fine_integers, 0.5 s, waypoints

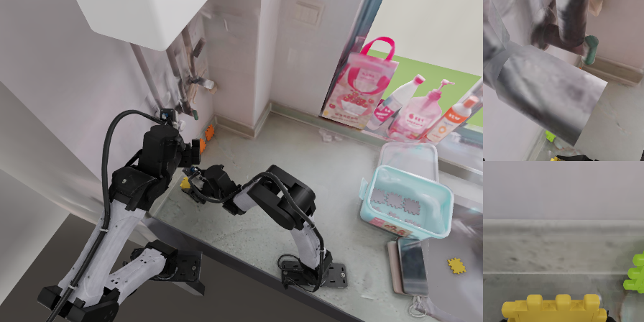R 279 193 33, 37 82 -44, 91 -41 0, 54. L 277 177 302, 84 0 -55, 0 -100 0, 92. Camera -139 -15 928, 50 2 -86, 4 -100 0
27922,19307,3291,-19072,-12315,-11817,5409,27684,17742,30247,-27602,-1,-14926,9180

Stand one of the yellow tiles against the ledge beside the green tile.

28420,21024,1880,-18768,-12402,-11933,4350,27686,17739,30259,-27586,29,-14943,9180
